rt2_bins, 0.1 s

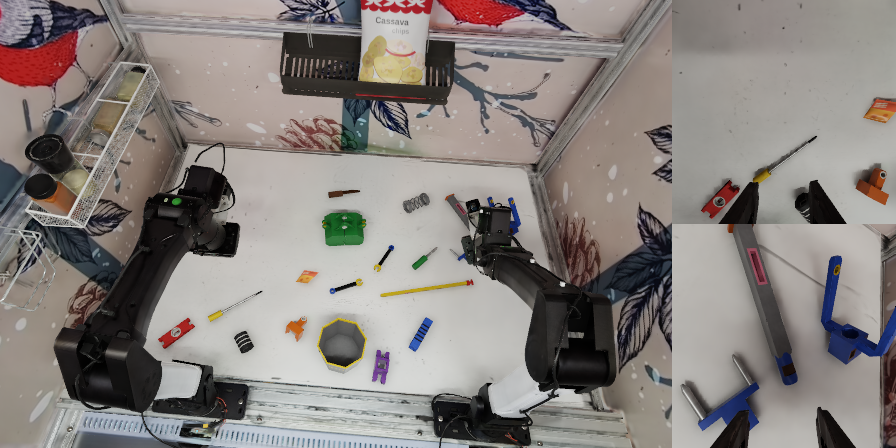R 416 -340 78, 60 -24 -76, 15 -90 41, 41. L 287 281 193, 26 0 -97, 0 -100 0, 31. Camera -92 14 935, 53 3 -85, 8 -100 1

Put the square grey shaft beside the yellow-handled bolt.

0 133 123 130 140 126 135 136 128 128 128 128 128 128 166
